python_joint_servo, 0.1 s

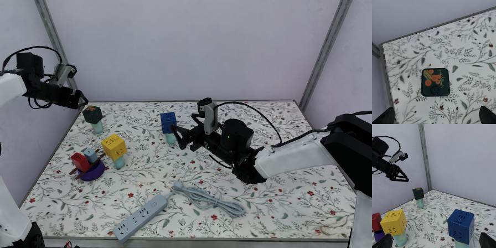R joints 53 109 57 56 5 8, 341 25 223, 67 74 7, 74 -66 -13, 93. L joints 11 105 93 -36 21 23, 496 440 204, 68 -23 -70, -33 -94 -1, 89. Camera -162 1 650, 76 3 -65, 2 -100 -2
right.servo_j([0.921, 1.906, 0.992, 0.980, 0.091, 0.138])
right.gripper.move(0.093)
left.servo_j([0.200, 1.833, 1.620, -0.630, 0.372, 0.402])
left.gripper.move(0.089)

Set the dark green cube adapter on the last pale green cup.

right.gripper.move(0.094)
left.servo_j([0.199, 1.847, 1.621, -0.633, 0.370, 0.397])
left.gripper.move(0.090)
